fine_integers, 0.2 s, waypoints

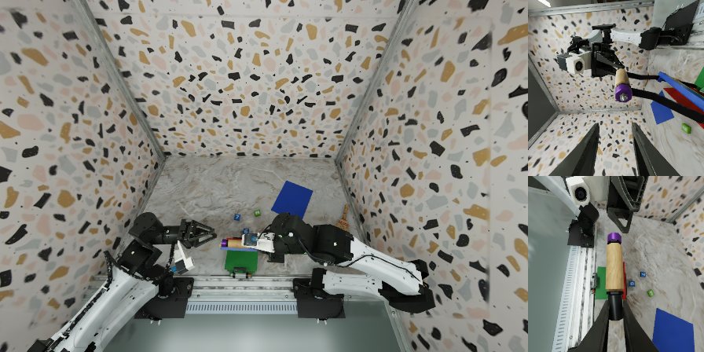R 78 -50 277, 20 71 -67, 97 -4 24, 18. L 110 95 287, 5 -100 0, 4 0 -100, 43. Camera -133 -52 872, 64 -3 -76, 0 -100 4
7827,-5018,27737,-17628,-18725,-10062,1761,10961,9527,28659,-23,21790,-21740,4285

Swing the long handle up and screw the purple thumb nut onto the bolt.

6940,-5050,27572,-17510,-18874,-10158,0,10733,9555,28291,9,22001,-21779,4354
